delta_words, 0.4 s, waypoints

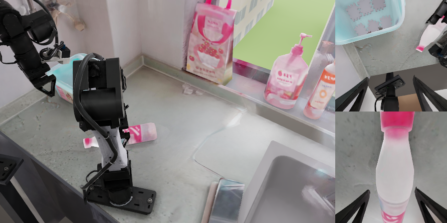R -162 748 648, 0 100 -3, -25 3 97, 91. L -386 586 714, 9 99 7, 65 -1 -76, 91. Camera 762, 0 70 71, 100 0 0

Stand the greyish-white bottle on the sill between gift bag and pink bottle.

R down 17 away 1 cw 1 open 1 L right 0 open 1
